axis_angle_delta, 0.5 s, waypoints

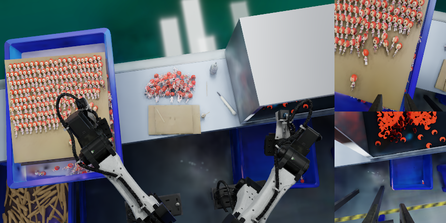R 170 -275 206, 45 -8 -89, -16 -99 1, 26. L 292 315 247, 49 14 -86, 24 -97 -2, 27. Camera 29 110 1413, 23 -3 -97, -15 -99 0

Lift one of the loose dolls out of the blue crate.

right position: 5.2 -13.8 -13.0; rotation: 0.17 -0.07 0.98 9.9; gripper: 2.5
left position: 3.5 7.9 -7.9; rotation: 0.05 -0.54 0.84 7.8; gripper: 2.6
